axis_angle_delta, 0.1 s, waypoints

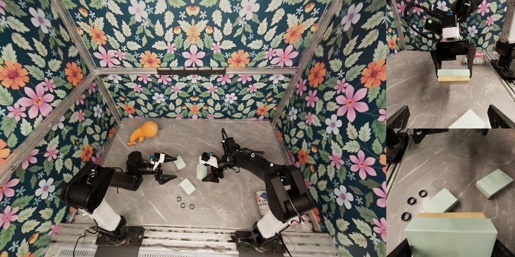R 265 -66 116, -8 81 -57, 99 2 -11, 82. L 264 77 156, 9 -99 -5, -100 -9 2, 92. Camera -103 -46 853, 67 5 -74, 4 -100 -3

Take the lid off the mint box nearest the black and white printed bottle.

right position: 0.1 1.1 3.6; rotation: 0.99 -0.16 0.06 17.7; gripper: 7.9
left position: 0.0 -4.2 -0.1; rotation: -0.19 0.00 -0.98 2.5; gripper: 9.3
